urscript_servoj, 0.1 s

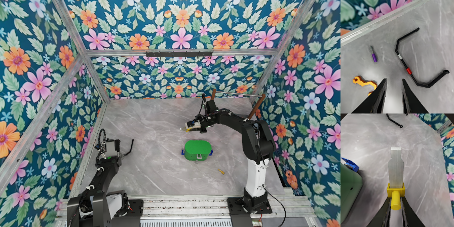R joints 18 117 84 -33 -41 -83, 403 -54 91, 7 71 -70, 92 22 32, 19. L joints 9 63 24 -21 -20 -40, 233 400 57, 41 41 -81, 79 -61 10, 30. Camera -114 71 888, 63 0 -78, -2 -100 -1
servoj([0.3219, 2.0394, 1.4688, -0.5698, -0.7182, -1.4542]) # right
rq_move(202) # right
servoj([0.1617, 1.0922, 0.4220, -0.3731, -0.3431, -0.7064]) # left
rq_move(174) # left

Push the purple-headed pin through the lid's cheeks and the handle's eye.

rq_move(255) # right
servoj([0.2336, 1.1614, 0.4758, -0.4418, -0.3762, -0.7755]) # left
rq_move(177) # left
